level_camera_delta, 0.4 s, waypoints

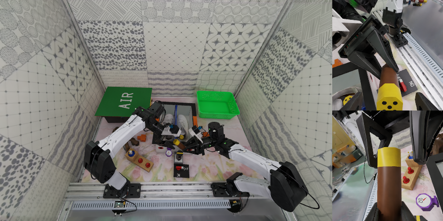R 112 673 292, -96 16 -21, -12 47 88, 26. L 58 632 312, 78 54 -33, -43 6 -90, 67. Camera 886, 2 77 63, 100 -2 0

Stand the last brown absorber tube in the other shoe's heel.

R500500500500500500474 L503496494503500497501
